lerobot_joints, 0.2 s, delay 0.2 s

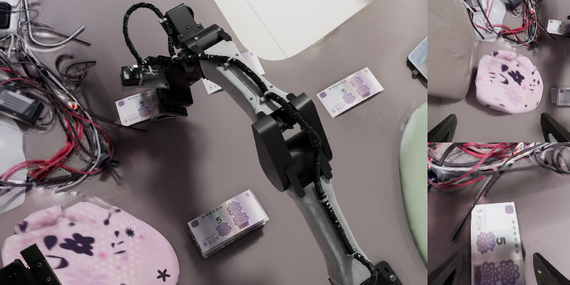R joints 3 148 127 -53 -37 -64, 545 -65 27, 19 61 -77, 96 -29 1, 81. L joints 13 78 99 -83 7 10, 283 245 305, 48 -2 -88, 1 -100 2, 94. Camera 113 32 950, 29 -17 -94, -50 -87 0
{"right_j1.pos": 3.5, "right_j2.pos": 148.0, "right_j3.pos": 127.2, "right_j4.pos": -52.8, "right_j5.pos": -36.7, "right_j6.pos": -64.4, "right_grip.pos": 87, "left_j1.pos": 13.0, "left_j2.pos": 78.2, "left_j3.pos": 98.5, "left_j4.pos": -82.8, "left_j5.pos": 7.0, "left_j6.pos": 10.5, "left_grip.pos": 100}

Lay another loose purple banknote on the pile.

{"right_j1.pos": 3.6, "right_j2.pos": 150.0, "right_j3.pos": 127.4, "right_j4.pos": -53.1, "right_j5.pos": -36.6, "right_j6.pos": -64.2, "right_grip.pos": 87, "left_j1.pos": 13.0, "left_j2.pos": 78.2, "left_j3.pos": 98.5, "left_j4.pos": -82.8, "left_j5.pos": 7.0, "left_j6.pos": 10.5, "left_grip.pos": 100}
